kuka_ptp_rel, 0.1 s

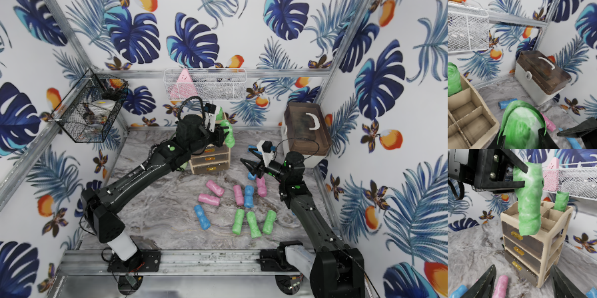R joints 5 63 41 17 -49 -4, 324 -151 292, 59 81 -7, 81 -59 0, 61. L joints -42 99 98 -13 3 -17, 397 -68 371, 68 -69 -25, -62 -73 29, 26. Camera -116 -58 886, 62 0 -78, 0 -100 0

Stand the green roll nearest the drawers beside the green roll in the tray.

R: PTP_REL {A1 -0.19, A2 -0.42, A3 -0.24, A4 -0.07, A5 0.37, A6 0.11}
R: GRIP(62.3)
L: PTP_REL {A1 1.63, A2 1.61, A3 4.41, A4 -3.77, A5 1.89, A6 0.44}
L: GRIP(0.0)
